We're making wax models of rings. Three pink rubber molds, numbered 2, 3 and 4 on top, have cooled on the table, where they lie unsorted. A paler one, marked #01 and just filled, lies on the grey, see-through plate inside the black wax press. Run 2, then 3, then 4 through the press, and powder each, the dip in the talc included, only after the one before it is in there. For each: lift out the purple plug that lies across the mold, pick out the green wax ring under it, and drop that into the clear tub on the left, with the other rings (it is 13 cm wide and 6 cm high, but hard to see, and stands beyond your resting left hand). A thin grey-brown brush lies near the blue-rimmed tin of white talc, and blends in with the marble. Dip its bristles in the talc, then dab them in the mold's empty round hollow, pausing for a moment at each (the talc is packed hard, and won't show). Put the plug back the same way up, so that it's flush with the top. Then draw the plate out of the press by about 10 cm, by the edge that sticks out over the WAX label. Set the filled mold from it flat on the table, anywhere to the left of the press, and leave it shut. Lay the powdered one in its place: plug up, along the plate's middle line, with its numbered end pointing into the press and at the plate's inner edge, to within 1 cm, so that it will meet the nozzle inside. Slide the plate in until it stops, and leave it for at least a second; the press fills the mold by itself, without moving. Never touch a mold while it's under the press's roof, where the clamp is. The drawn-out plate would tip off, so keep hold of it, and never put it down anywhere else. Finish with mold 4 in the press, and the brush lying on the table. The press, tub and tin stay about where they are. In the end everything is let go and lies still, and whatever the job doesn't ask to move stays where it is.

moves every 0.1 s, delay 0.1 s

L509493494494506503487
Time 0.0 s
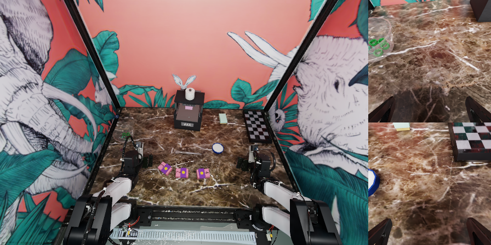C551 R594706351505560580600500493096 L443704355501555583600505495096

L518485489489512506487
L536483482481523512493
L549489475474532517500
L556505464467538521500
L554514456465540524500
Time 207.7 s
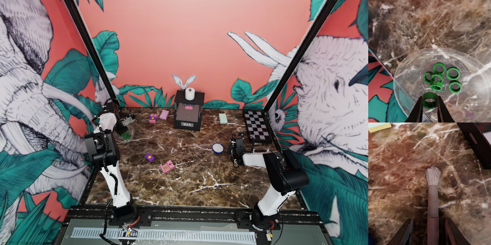C551 R585716374523570568594501466040 L402703394490595530572528437021

R501505495 L501497502
R501503498499500500460 L500498502501500500540
R500500500500500500460 L500498501501500500540
R500500500500500500483 L505476500502500499540
R501500499500500499487 L511454497503499498515
R501482498500500500487 L529457481499499495509
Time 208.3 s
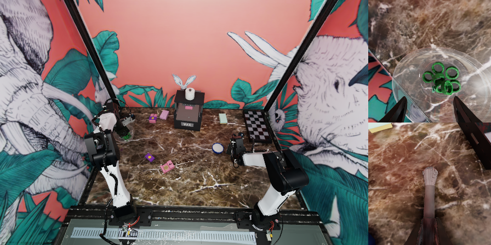C551 R584716374523570568594502467014 L403702393490595529573527437068

R500464497499501501487 L546466465496498493500
R494448495496503510490 L562480449492497491500
R488436497496506520490 L567493442488495491500
R479446495490512533490 L564497441487493493500
R474466487482516541490 L559498442487492496500
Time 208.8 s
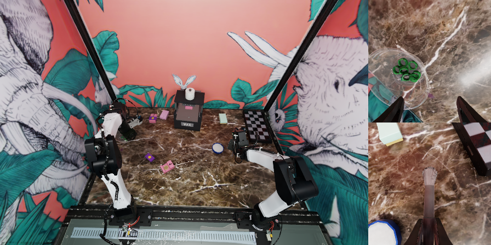C551 R582702375516574565593511465013 L422695378497598520573515434073

R469480480475519546490 L557495443487491498500
R467484476471522547490 L556494444488491499500
R465483477469524547490 L548500453490491500500
R465480478467526546490 L540507461493492501500
R465477478465528544490 L522517475495493502500
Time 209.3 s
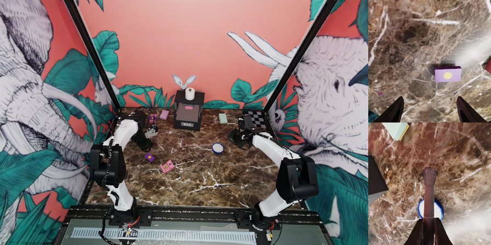C551 R572692374484588544566543439013 L447697358501600504575502434073

R465474479464528542490 L509524486496494502500
R466474481463528540490 L500515497499495502500
R468474482462528538490 L498507502500496502500
R472480485465525532490 L498502503501497501500
R476486487468521528490 L498502501
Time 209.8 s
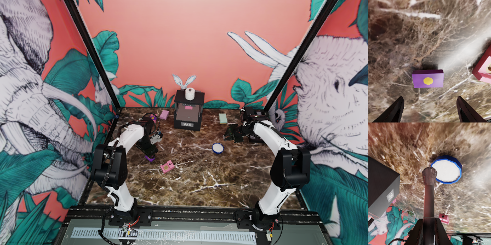C551 R561686371450584520519533408013 L452702353500600499577499437073

R482499489477515520490 L498501501
R488510491484510513490 L498501500
R493508493491506507490 L498501499
R496504495495504504490 L498501499
R499495501500503501490 L498501499
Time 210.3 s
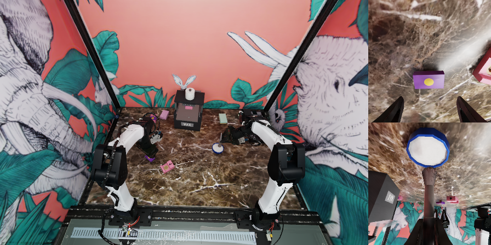C551 R555689368437577509500511401013 L452703353500600499577499437073

R500491505503502499490 L498501499
R500491504503501499490 L498501499
R501491503 L498501499
R501491503 L498501499
R501491503 L499501499
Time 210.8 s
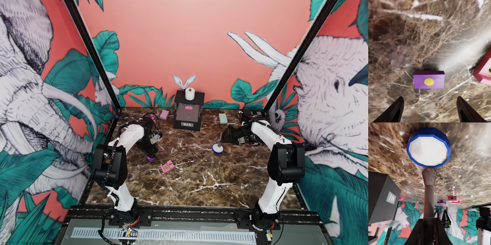C551 R555689369437577510499512401013 L452703353500600499578500438073

R501491503
R501491503
R501491503
R501492502
R501493501
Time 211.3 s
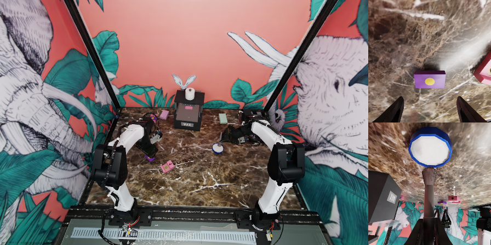C551 R555688369437577510499512401013 L451703353499600499579500438073

R501493501
R501493501
R501493500
R500494499
R500495499
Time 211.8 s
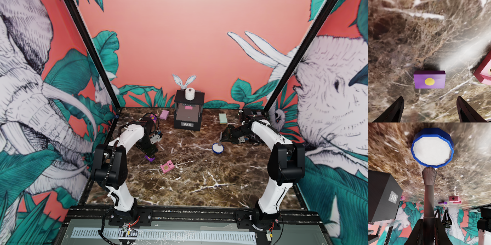C551 R556688370437577511498513401013 L451703353499600499579500438073

R500495499
R500495499
R500495499
R500495499
R500495499
R500495499
R500497499
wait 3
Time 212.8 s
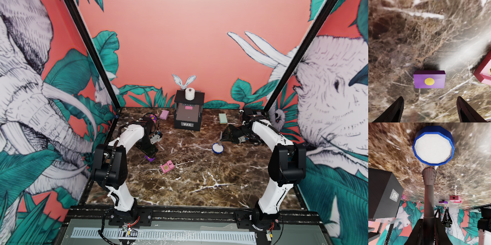C551 R556687370437577512498514401013 L451703353499600499579500438073

hold
R500500499 L498509501
L497518501500499500500
L499523502
L500523506502499498500
R499506500 L501519509504499498500
R498512501 L501516510504499498500
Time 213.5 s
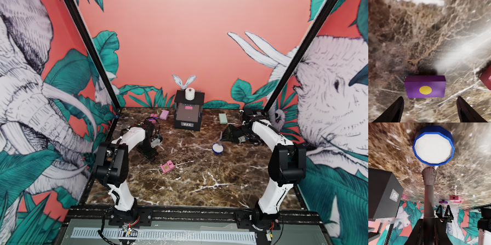C551 R556687370437577512498514401013 L451711350499600495579498439073

R498517500 L501514509504499498500
R498522499 L501513508503499498500
R498522499 L501508507503499498500
R498521500 L501503507503499498500
R498520501 L501498508504500499500
